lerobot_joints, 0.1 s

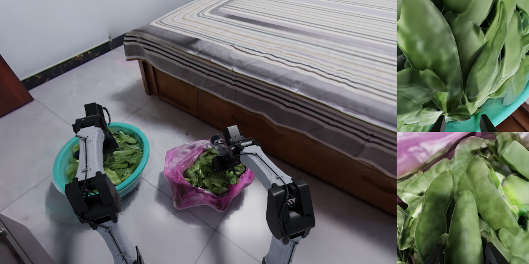R joints 18 105 85 -50 -15 -8, 389 -57 129, 23 36 -90, 51 -84 -20, 44. L joints 21 113 113 -67 -2 -108, 431 403 207, 36 19 -92, 71 59 39, 35. Camera -88 12 890, 67 2 -75, 2 -100 0
{"right_j1.pos": 17.7, "right_j2.pos": 105.4, "right_j3.pos": 85.3, "right_j4.pos": -50.0, "right_j5.pos": -15.4, "right_j6.pos": -8.5, "right_grip.pos": 46, "left_j1.pos": 20.6, "left_j2.pos": 113.0, "left_j3.pos": 113.2, "left_j4.pos": -66.8, "left_j5.pos": -2.5, "left_j6.pos": -107.6, "left_grip.pos": 37}

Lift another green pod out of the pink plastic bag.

{"right_j1.pos": 17.5, "right_j2.pos": 106.0, "right_j3.pos": 86.0, "right_j4.pos": -51.2, "right_j5.pos": -15.4, "right_j6.pos": -8.7, "right_grip.pos": 46, "left_j1.pos": 20.6, "left_j2.pos": 113.2, "left_j3.pos": 113.3, "left_j4.pos": -67.0, "left_j5.pos": -2.6, "left_j6.pos": -107.6, "left_grip.pos": 38}
